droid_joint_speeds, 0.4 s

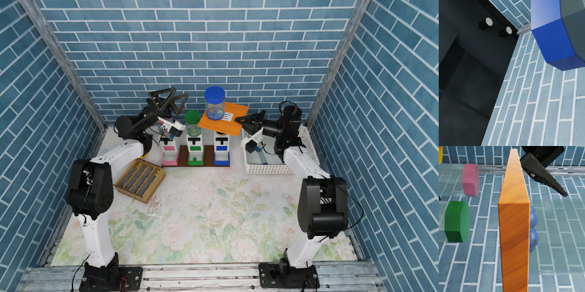R joints 1 100 74 28 -69 -91, 446 -137 330, 34 94 2, -5 0 100, 6. L joints -14 118 89 78 48 81, 463 65 432, 25 -82 52, 64 -26 -72, 91. Camera -120 -62 867, 64 -1 -77, -1 -100 0

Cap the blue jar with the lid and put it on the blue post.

[-0.06, 0.23, -0.01, 0.25, -0.02, 0.01, 1.00, -0.15, -0.15, -0.31, -0.19, -0.27, -0.38, 0.00]
